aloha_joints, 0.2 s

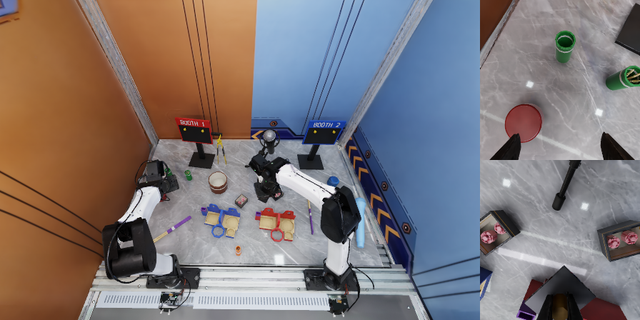R joints 39 112 94 -66 2 24, 311 -60 103, 12 4 -99, 27 -96 -1, 13. L joints 11 83 52 -24 -5 -10, 358 392 109, 56 20 -81, 37 -93 3, 71. Camera -122 41 892, 63 1 -78, 1 -100 -1
[0.192, 1.441, 0.914, -0.422, -0.088, -0.171, 0.76, 0.682, 1.948, 1.638, -1.152, 0.033, 0.412, 0.14]

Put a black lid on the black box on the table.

[0.266, 1.506, 0.915, -0.474, -0.068, -0.141, 0.76, 0.765, 2.026, 1.727, -1.171, 0.062, 0.570, 0.05]
